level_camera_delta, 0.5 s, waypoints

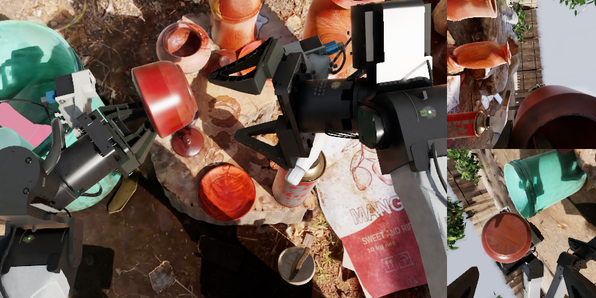R 11 468 228, -88 43 19, 33 86 -39, 92. L -84 516 250, 77 -5 63, -1 -100 -6, 20. Camera 806, 0 94 35, 100 0 0

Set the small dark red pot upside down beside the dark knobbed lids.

R477496531485507511501 L500494500502500500488
